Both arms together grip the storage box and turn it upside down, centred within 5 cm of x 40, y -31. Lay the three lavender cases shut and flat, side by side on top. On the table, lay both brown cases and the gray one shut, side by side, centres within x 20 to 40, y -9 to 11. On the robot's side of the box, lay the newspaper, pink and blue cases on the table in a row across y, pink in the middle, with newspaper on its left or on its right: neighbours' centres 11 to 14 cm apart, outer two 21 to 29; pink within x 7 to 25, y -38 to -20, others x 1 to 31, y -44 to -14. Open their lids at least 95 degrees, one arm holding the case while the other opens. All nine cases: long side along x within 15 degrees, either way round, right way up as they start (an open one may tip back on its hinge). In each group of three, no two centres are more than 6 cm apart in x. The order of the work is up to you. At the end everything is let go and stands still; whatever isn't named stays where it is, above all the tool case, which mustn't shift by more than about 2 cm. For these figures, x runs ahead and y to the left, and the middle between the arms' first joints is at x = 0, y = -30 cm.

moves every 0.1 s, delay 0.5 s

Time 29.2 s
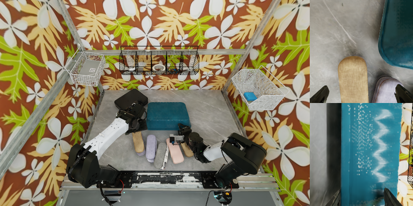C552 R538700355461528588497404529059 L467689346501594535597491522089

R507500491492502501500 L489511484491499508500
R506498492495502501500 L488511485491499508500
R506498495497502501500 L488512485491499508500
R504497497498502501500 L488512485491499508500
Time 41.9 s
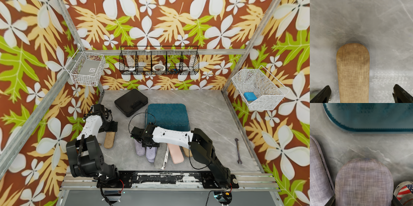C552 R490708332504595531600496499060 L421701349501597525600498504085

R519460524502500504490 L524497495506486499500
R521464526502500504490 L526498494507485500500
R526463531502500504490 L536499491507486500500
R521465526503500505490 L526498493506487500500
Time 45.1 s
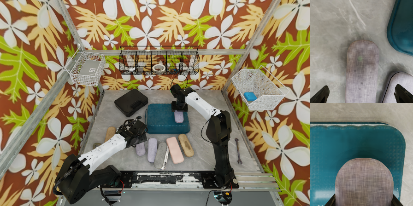C552 R539693385502596530600498499060 L466702333500591542594486530088

R501504511503501502490 L500498501
R501502510503502502490 L500498501
R501500510503502502490 L500498501
R501500510503502502490 L501498501
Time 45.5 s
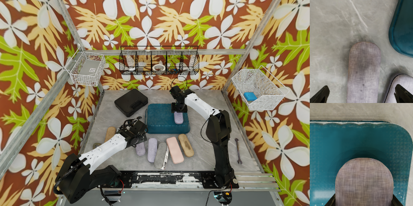C552 R539696385502596529600498500060 L466702334497590543594488531088

R501500510503502502490 L500498501
R501500510503502502490
R501500510503502502490
R501500509503502502490
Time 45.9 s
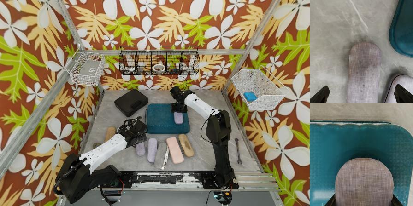C552 R539697386502595530600498500060 L466702334497590543594488531088

R500500506502501502490
R499499504
L501498501
hold
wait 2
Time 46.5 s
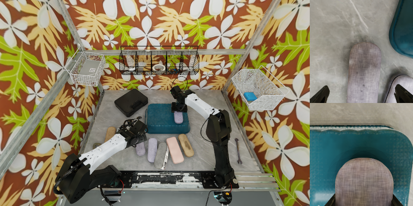C552 R539697387501595531600499499060 L466702334497590543594488531088

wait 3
R500499500501500500514 L503512504500504500500
L505527506500508500500
R500498500500500500512 L506538506500508500500
R501496499 L504544502499508500500
R501486498500500499507 L504535502500506499500
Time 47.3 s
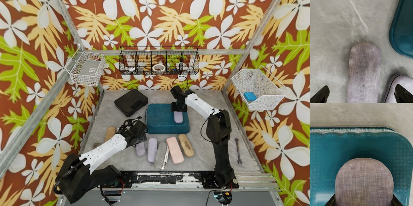C552 R539697388500595532600500499060 L466702334497590543594488532088

R501476498499500499506 L504526503501504498500
R502466496 L504518503501503497500
R503462493498500498500 L503515501500502498500
R504473478496499497500 L501513499499502499483
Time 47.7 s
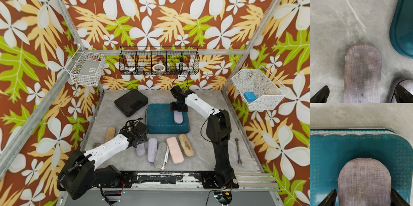C552 R539697389500594533600501499073 L467708335498590543596489528088

R504486466495498496500 L500512497498502499483
R504498453495497496506 L499511495498502500475
R500494446499496498506 L498510494497502500484
R495487448503495500500 L498510494497502500491
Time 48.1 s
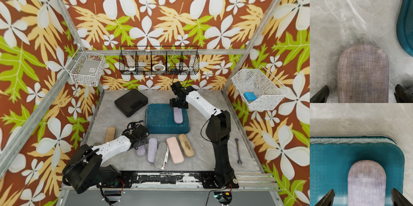C552 R537687391498593537600503499079 L468715336499590545596488525088

R491484455507495502508 L498508494497502500484
R492489459508496502508 L498506494497502500484
R493495458507497502505 L498505494497502500484
R495494470506498501500 L498504494497502500490
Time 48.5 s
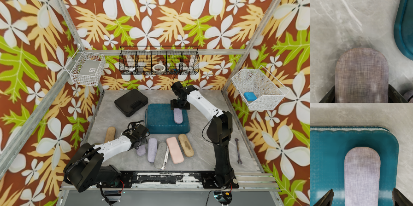C552 R539687386500595531600500500081 L468715337500589546596487525064

R495493471507498502500 L499497494497502500490
R496494469507498502500 L499489493497502500490
R497498458506497501500 L500482494497502500490
R497494468506498501500 L501482496
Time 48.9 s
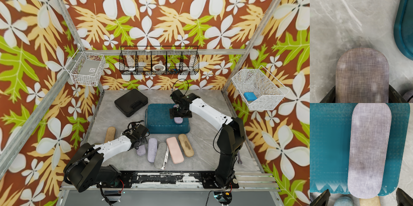C552 R537687367498595531600500507092 L468715337500589546596487525063

R497494469506499501500 L505476496499503499490
R498496467506499501500 L507472494498503499490
R498500458505498500500 L509466494498503499490
R499497467505498501500 L507472495
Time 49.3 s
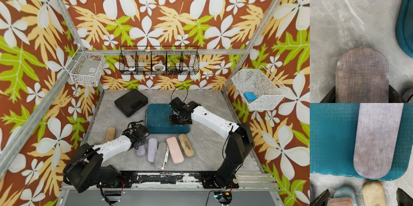C552 R535689356496594533599500511092 L468714336499590544596488525063

R500497469505499501500 L510474496498502500490
R500499467505499501500 L514475496497503501490
R499502458505498500500 L520469500497504501490
R501499468505499501500 L515477501497502501490
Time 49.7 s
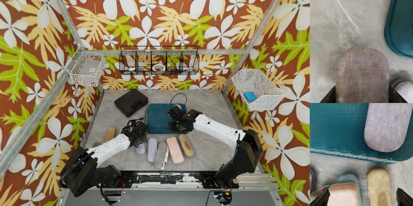C552 R533690344494594535599500516092 L469706337500589545596488523063

R502499472505500501500 L515482505497502502490
R503499472505501501500 L517485507496502503490
R501502464505499500500 L524481513497504502490
R503500472504500501500 L519485511498503501490
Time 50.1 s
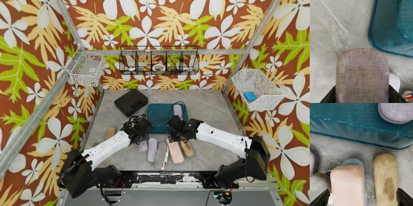C552 R531691334493593536598500519092 L473697337502589545597487521063

R506499482504502500500 L519488514499503501490
R507498488504503500500 L520491516498504502490
R507499487504501500500 L528489522498505502490
R508499488504500499500 L522492517498505501490
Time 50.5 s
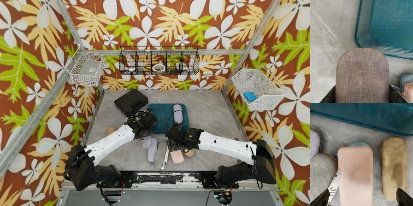C552 R528693321490592537597500524092 L482688341504590544598487517063

R509497494504501499500 L522495518498506501490
R508496498504502499500 L522498520497507502490
R509496500503501499500 L529498526497507501490
R509497499503501499500 L523501520498507501490
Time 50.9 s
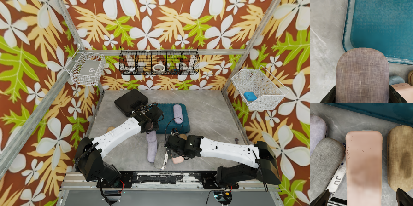C552 R527694314489592538597501526092 L489682347505589544598487515063

R509497499 L521504519497507501490
R509497499 L521507522497507501490
R509497499503500499500 L528507531498507500490
R509497499503500499500 L520509524498506500490
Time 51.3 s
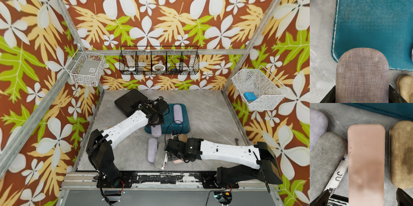C552 R527694312489591539597501525092 L498679355506589545598487512063

R507497500 L516513524497506500490
R506498500 L515515527497506500490
R506498499 L520517535498506500490
R506498499 L515516526498505500490
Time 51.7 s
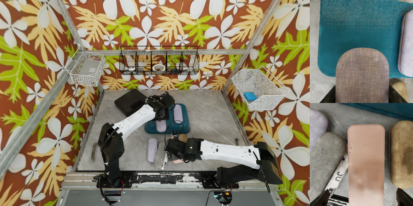C552 R527694312489591539597501525092 L506679363508589544599488507063

R506498499 L511521520497505501490
R506498499 L507520516497504500490
R506498499 L508519519498504499490
R506499499 L507519518498504499490
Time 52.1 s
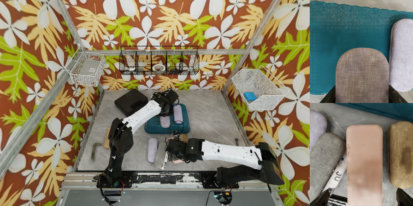C552 R528694312488591540597501525092 L513681372510589544599488504063

R505500499 L506514514499503499490
R503501500 L505513511500503499490
L505512509500503498490
L504513509500503498490
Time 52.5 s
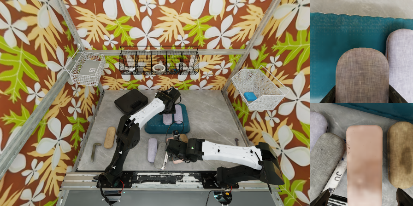C552 R528694312488591541597501525092 L517686378510590543599489501063

L504516508
L503519507
L501518506
L500520504
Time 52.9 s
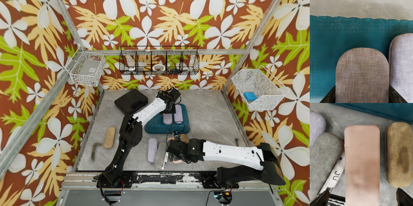C552 R529693312489590541597501525092 L518690381509591541599490501063

L499522503
L499520503
L500516503
L500512504
